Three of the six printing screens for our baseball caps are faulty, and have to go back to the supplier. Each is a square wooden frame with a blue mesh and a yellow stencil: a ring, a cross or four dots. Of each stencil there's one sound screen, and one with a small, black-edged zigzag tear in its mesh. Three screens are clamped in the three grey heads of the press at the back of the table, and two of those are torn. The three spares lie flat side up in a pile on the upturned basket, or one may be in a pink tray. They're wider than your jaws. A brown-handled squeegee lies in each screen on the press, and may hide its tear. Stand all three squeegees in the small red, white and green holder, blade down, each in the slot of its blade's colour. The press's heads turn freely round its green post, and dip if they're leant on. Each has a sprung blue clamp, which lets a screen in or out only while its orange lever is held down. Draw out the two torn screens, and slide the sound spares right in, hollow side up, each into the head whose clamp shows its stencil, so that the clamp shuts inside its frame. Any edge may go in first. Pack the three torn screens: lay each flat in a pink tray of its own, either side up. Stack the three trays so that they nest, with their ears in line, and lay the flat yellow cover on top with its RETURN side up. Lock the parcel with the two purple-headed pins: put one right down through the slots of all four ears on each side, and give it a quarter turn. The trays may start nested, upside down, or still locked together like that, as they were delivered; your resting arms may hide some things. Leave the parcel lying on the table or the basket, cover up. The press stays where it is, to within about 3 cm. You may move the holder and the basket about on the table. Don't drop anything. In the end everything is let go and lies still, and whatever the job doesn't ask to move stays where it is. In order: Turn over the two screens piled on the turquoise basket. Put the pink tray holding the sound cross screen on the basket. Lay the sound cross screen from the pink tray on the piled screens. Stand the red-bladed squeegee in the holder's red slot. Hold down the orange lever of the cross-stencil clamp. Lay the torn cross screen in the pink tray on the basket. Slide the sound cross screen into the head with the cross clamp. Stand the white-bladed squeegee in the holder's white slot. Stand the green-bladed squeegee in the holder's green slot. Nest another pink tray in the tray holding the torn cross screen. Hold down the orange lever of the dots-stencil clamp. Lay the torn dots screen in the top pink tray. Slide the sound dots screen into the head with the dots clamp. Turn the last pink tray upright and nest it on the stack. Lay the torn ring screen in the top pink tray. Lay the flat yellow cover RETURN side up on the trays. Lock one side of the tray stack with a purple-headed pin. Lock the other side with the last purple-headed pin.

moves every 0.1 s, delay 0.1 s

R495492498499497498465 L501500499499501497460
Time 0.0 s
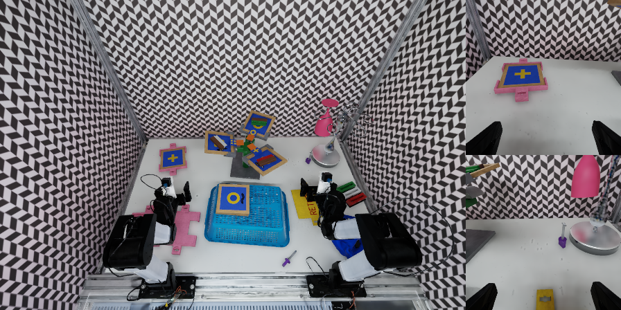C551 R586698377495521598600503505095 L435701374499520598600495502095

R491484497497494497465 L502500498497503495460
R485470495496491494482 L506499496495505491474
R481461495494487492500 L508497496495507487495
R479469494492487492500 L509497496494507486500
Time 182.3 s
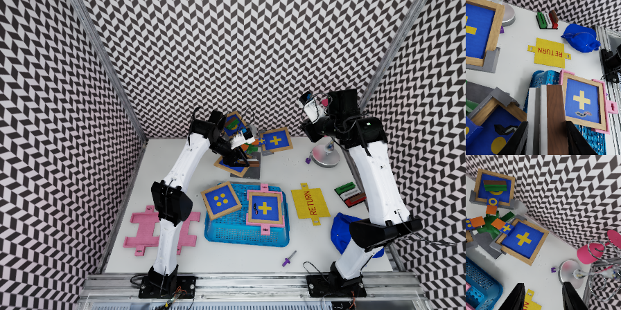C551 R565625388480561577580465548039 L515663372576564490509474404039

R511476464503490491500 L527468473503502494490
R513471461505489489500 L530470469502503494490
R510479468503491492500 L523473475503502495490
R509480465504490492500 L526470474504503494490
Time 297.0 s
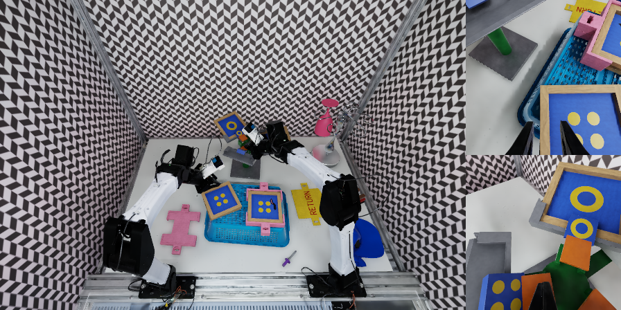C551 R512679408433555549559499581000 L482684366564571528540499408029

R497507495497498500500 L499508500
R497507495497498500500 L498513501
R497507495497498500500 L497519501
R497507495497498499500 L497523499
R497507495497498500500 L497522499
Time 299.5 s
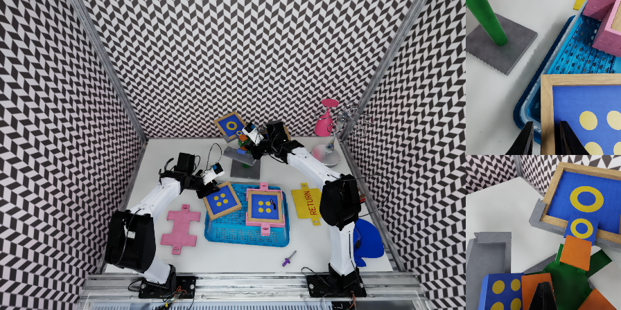C551 R512679408433555549559499581000 L482695366564572528540500408012

R497507495497498500500 L500500500500500500488
R497507495497498499500 L500500500500500500489
R497507495497498500500 L500500500500500500489
R497507495497498500500
R497507495497498500500
R497507495497498499500
R497507495497498499500
R497507495497498500500
R497507495497498500500
R497507495497498500500
R497507495497498500500
R497507495497498500500 L500496500
R497507495497498500500 L500492500
R497507495497498500500 L500485500
R498507495497498500500 L500478500
R497507495497498500500 L501467503500496500490
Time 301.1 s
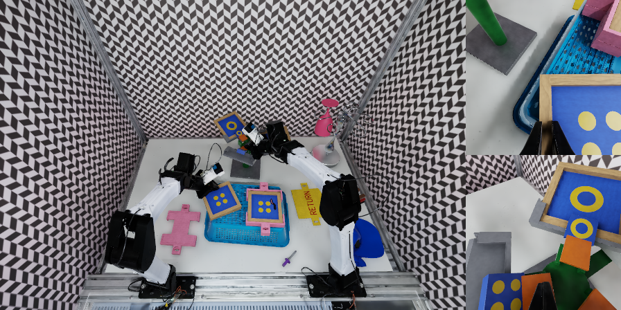C551 R512679408433555549559499581000 L482694366564572527540499408012

R497507495497498500500 L502460505499493501490
R497507495497498499500 L502455508497486503490
R497507495497498500500 L500452511496480505490
R498507495497498500500 L499455511494476506490
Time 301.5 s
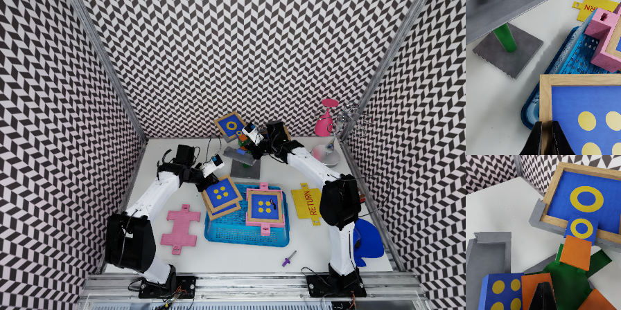C551 R512679408433555549559499581000 L483683370561573532547499412012

R497507495497498500500 L496460512493472507490
R497507495497498500500 L494470512492470508490
R497507495497498500500 L494479513491469508490
R497507495497498500500 L492491514490469508490
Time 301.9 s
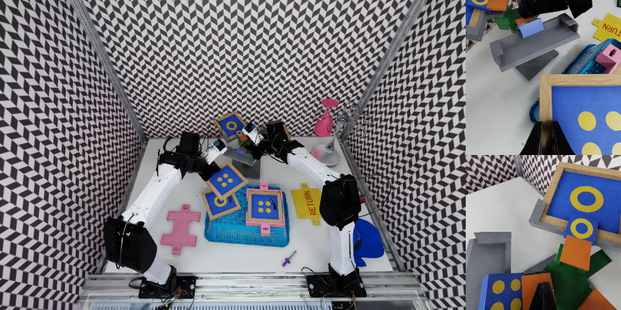C551 R512679408433555549559499581000 L484670374549577541566499425012

R497507495497498500500 L491495515490468509490
R497507495497498500500 L492499516492470508490
R497507495497498499500 L494499516495474507490
R497507495497498499500 L493500512497480506490
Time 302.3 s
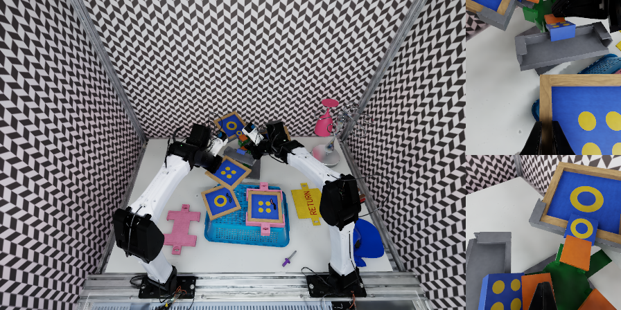C551 R512679408433555549559499581000 L484670379533584544582498443012

R497507495497498500500 L494500510498485504490
R497507495497498500500 L497498509500490503490
R497507495497498500500 L500497509501493502490
R497507495497498500500 L502497508502495502490
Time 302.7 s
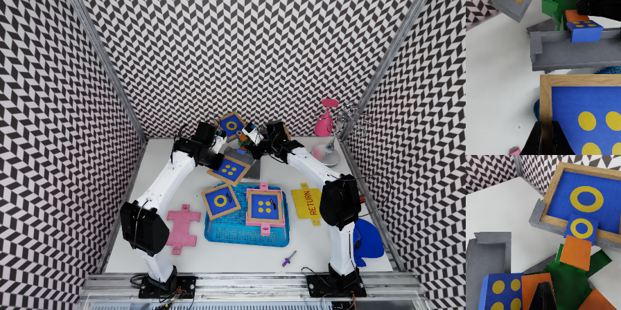C551 R512679408433555549559499581000 L483673382527586544587498451012

R497507495497498499500 L503497509502496502490
R497507495497498500500 L502496508503497501490
R497507495497498500500 L502494507503497501490
R497507495497498500500 L501492505504497501490
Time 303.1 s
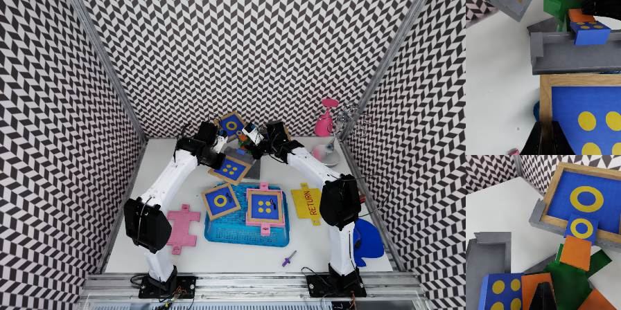C551 R512679408433555549559499581000 L484674383526587543588498452012

R497507495497498500500 L501492505504497501490
R497507495497498500500 L501492505504497501490
R497507495497498500500 L501492505504497501490
R497507495497498500500 L501492505503498500490
R497507495497498500500 L500493505503498500490
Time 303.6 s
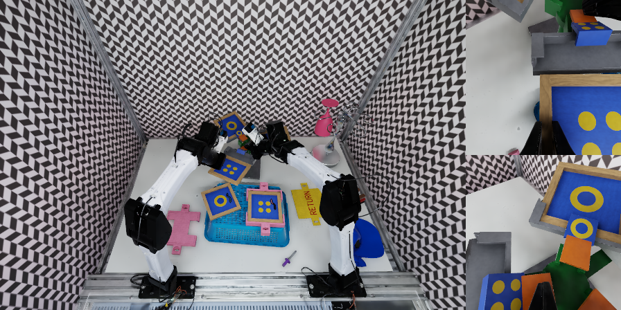C551 R512679408433555549559499581000 L484674383524586544588499453012

R497507495497498500500 L500495504
R497507495497498500500 L500499502
R497507495497498500500
R497507495497498500500
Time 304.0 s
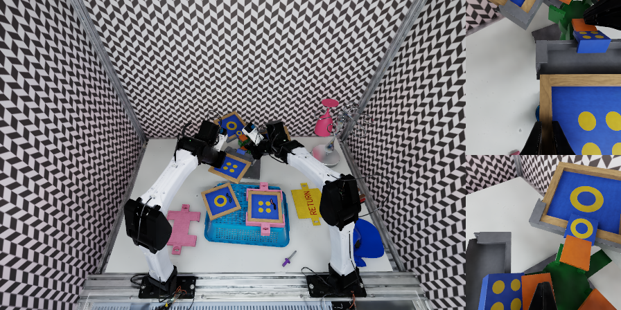C551 R512679408433555549559499581000 L484672384524585546589500455012

R497507495497498500500
R497507495497498499500 L501502500
R497507495497498499500 L502504501499499500490
R497507495497498500500 L502506501
R497507495497498500500 L502507501
R497507495497498500500 L500507501
R498507495497498499500 L499507500
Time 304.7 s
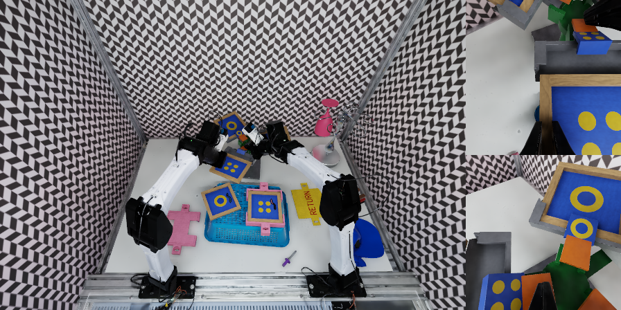C551 R512679408433555549559499581000 L485673385524585547589500455012

R497507495497498500500 L499507499
R497507495497498500500 L499508498
R498507495497498499500 L498509497
R497507495497498500500 L498509497
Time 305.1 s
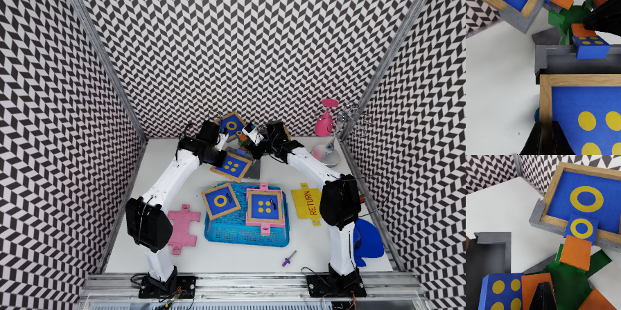C551 R512679408433555549559499581000 L485672386524585548589500455012

R497507495497498500500 L498509497
R497507495497498500500 L498508497
R497507495497498500500 L499505498
R497507495497498500500 L499502499
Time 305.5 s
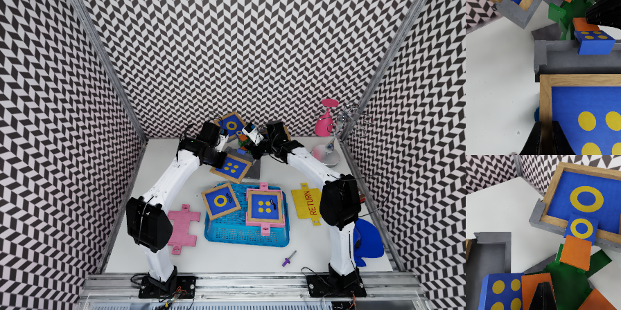C551 R512679408433555549559499581000 L484675385523586546589500455012

R497507495497498500500
R497507495497498500500
R497507495497498500500 L500501500
R497507495497498500500 L501502501500499499490
R497507495497498500500 L501502503
R497507495497498499500 L502503504
R497507495497498499500 L503503506
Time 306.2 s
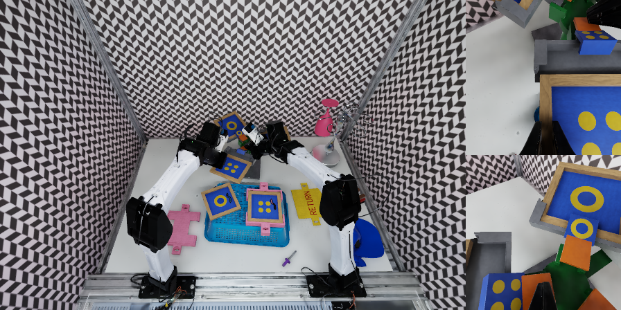C551 R512679408433555549559499581000 L485675385523585546590499456012

R497507495497498500500 L504504507
R497507495497498500500 L505504509
R497508495497498499500 L506504510
R498507495497498499500 L505503508
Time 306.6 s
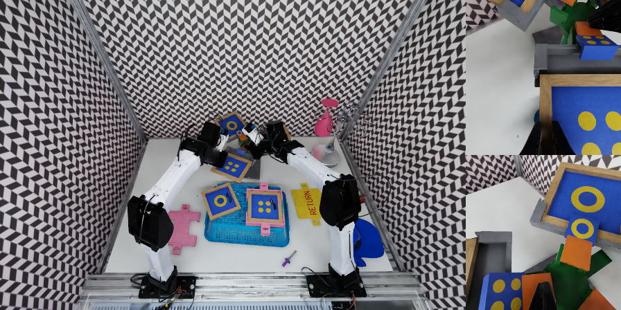C551 R512679408433555549559499581000 L485675388524585548590500456012

R498507495497498499500 L505503508
R498507495497498500500 L504502505
R498507495497498500500 L504502505
R498507495497498500500 L504502506498499501490
